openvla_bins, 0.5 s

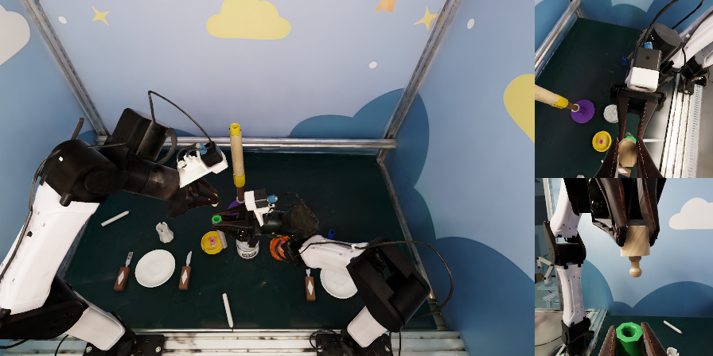R -112 99 645, -95 -9 -30, -12 -77 62, 22. L -114 38 577, 67 27 69, 29 76 -58, 18. Camera 885, 2 -64 -77

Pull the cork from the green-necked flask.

127 129 129 127 129 127 29 128 128 128 128 128 128 13
